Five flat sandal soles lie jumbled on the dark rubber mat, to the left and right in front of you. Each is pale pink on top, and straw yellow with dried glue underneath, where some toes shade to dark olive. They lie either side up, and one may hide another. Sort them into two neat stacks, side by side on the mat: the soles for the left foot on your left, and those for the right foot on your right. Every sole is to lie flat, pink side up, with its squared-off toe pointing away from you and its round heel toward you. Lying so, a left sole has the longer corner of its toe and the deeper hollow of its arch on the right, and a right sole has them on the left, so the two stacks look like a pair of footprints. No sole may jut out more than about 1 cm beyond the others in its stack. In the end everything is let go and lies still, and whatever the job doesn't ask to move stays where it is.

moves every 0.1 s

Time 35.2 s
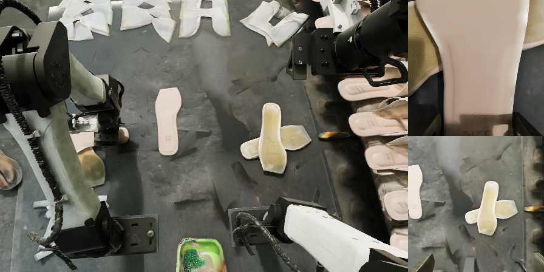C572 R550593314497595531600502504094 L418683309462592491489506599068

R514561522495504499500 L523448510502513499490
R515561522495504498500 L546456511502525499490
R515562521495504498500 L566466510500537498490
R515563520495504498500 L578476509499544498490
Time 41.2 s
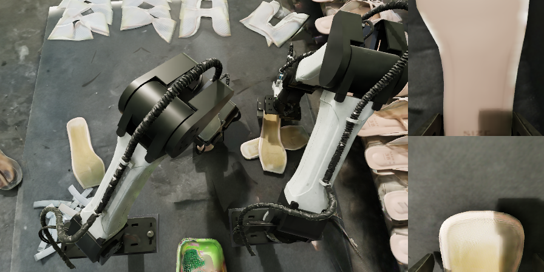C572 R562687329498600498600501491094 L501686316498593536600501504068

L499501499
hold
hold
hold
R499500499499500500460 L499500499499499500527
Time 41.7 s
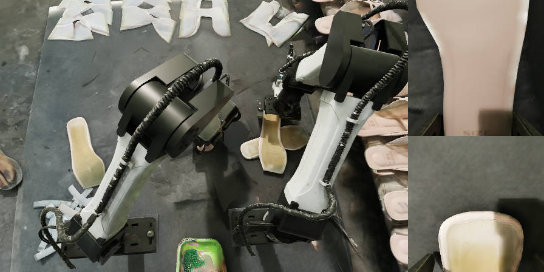C572 R562687329499600498600501491084 L501686316498593536600501504072

R499500499499500500460 L499500499499499500527
R499500499499500500479 L499500499499499500518
R499500499499500500485
R499500499499500500485
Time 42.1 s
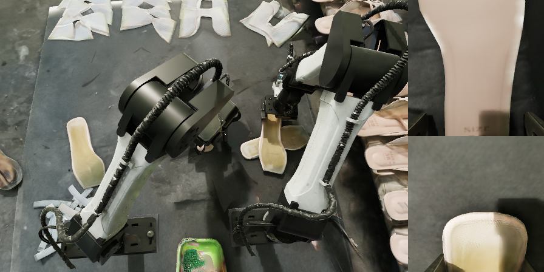C572 R562687329499600498600501491069 L501686316498593536600501504093

R500500499499500500485
L499496499
L499492499
R500494499 L500480499
R500489499 L500468500
R499474499 L498457501497496494500
R498460499500500500490 L496449503495493489500
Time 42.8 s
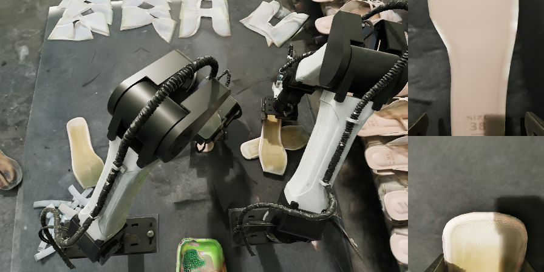C572 R561687327498600495600501491068 L501680316498593535600500504093

R490444501505495503490 L491453500488488481500
R483432504511490506490 L484460495482483475500
R468430504518481512490 L482466490477480469500
R454433502523472518490 L485468485474480466500
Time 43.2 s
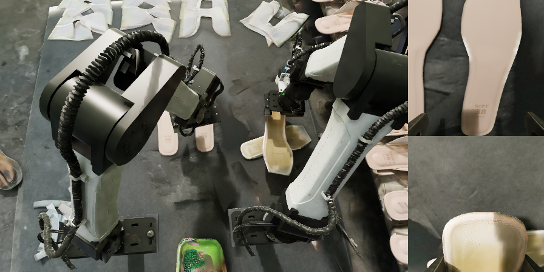C572 R558670325495600503600506499068 L494668320512596525595482524093

R442437501526466521490 L490466484473480463500
R437437506531463523490 L494463484473480461500
R436435512534462524490 L496460485474480459500
R436433514537461525490 L498456487475479459500
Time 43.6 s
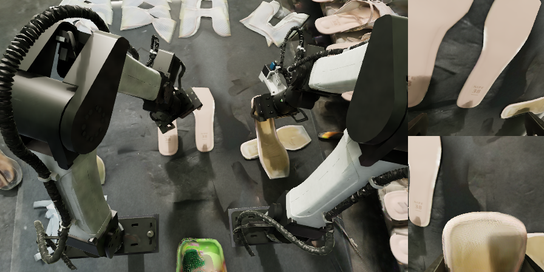C572 R542655320472595516592522531068 L486662319537592509577464553093

R435433513537461526490 L499453490475479458500
R433434509538461526490 L500449493476479457500
R432437505538460527490 L500445497477479457500
R432439502538460527490 L499444498478479457500
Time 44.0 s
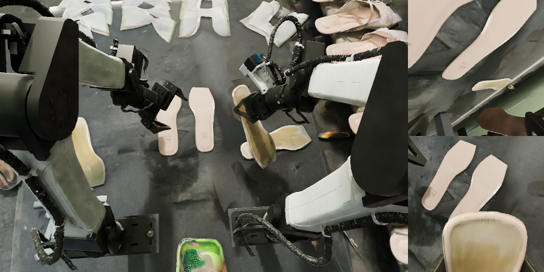C572 R525642320445580524570528566068 L480654319564576504547457577093

R433444501538460528490 L498445496477478456500
R433447500539461528490 L496447495476478456500
R434451498540461529490 L497448496475479457500
R435455496539462530490 L497450497475480457500
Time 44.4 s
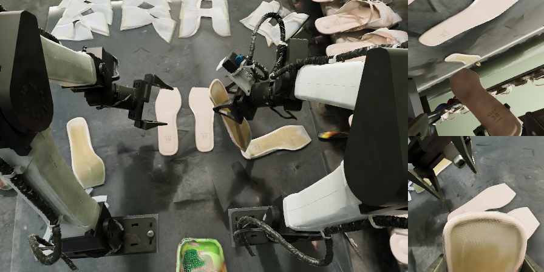C572 R507633319421559519536519592068 L476643319584553509514462592093

R439460494537463530490 L505455497478484462500
R442462494536464529490 L510458497481488467500
R454462498532471526490 L516464498486494475500
R465461504529477523490 L517471496489498481500
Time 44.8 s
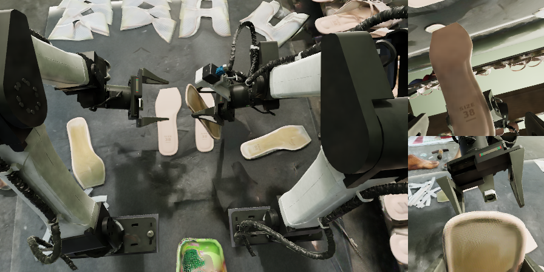C572 R491630315408539502504503600068 L476637320592536513497474596093

R479465506523485518490 L513476496492499485500
R487470505518490514490 L510479497493499487500
R491474503514493511490 L508481498495499488500
R492476503512495510490 L506481498495498489500
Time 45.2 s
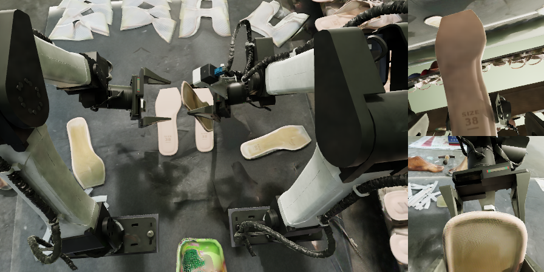C572 R489628316406534500498494600068 L478636319593534512496476597093

R492477504511495510490 L506482499496498489500
R492477503510495510490 L506482499496499489500
R494479501508496508490 L506484498497499491500
R496483501506497506490 L504486499498499493500
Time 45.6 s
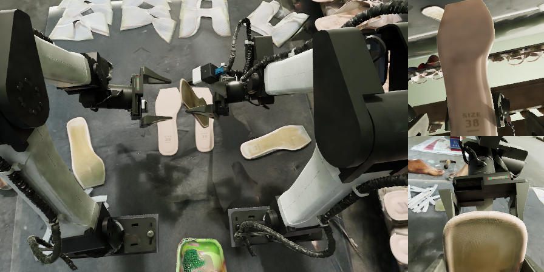C572 R488625316404529499495489599068 L479633319595529512494480598093

R497486502505498504490 L503490500499500495500
R498489502504499503490 L501493500500500497500
R499492502503499501490 L501495500
R500495502 L500498501
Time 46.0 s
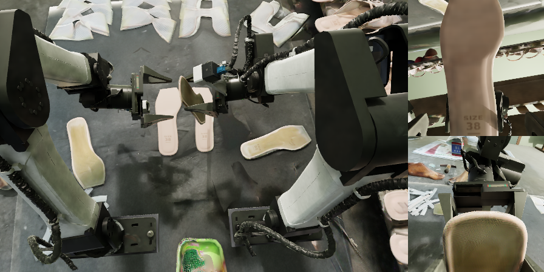C572 R487622317403526498494484599068 L479632319596526512493483598093

hold
R501501498
R501503497497501499490
R501503497497501499490
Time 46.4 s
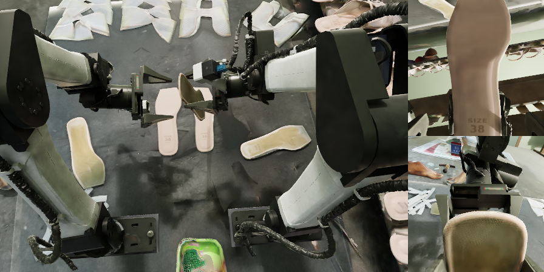C572 R487621318403526499494481598068 L479631319596525512493483598093

R501504497497501499490
R501504497497501499490
R501504497497501499490
R501504497497501499490
R501504497497501499490
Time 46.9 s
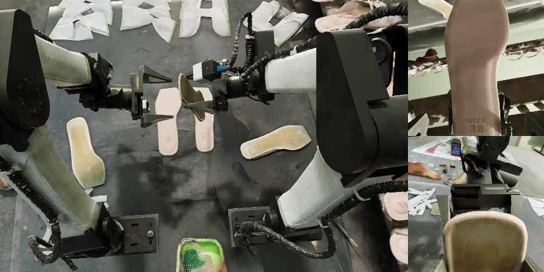C572 R487621317403526499494483598068 L479631319596525512493482598093

R501503498
R501502500
hold
hold
L508497499500502499500
